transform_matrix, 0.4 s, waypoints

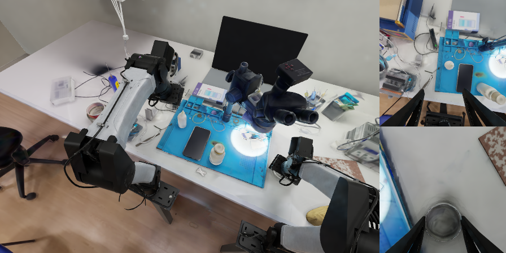R 293 -229 22, 40 -11 -91, -25 -97 1, 65. L 271 275 238, 45 8 -89, 16 -99 0, 71. Camera -127 16 719, 53 23 -81, 42 -91 1
right matrix: 0.883 -0.245 0.400 0.293 -0.219 -0.969 -0.110 -0.229 0.415 0.009 -0.910 0.022; gripper: 0.065
left matrix: 0.878 0.164 0.449 0.271 0.146 -0.986 0.075 0.275 0.455 -0.001 -0.890 0.238; gripper: 0.071

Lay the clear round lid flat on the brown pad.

right matrix: 0.877 -0.244 0.414 0.295 -0.220 -0.970 -0.106 -0.287 0.427 0.002 -0.904 0.066; gripper: 0.024
left matrix: 0.879 0.165 0.448 0.271 0.146 -0.986 0.076 0.276 0.455 -0.001 -0.891 0.238; gripper: 0.072
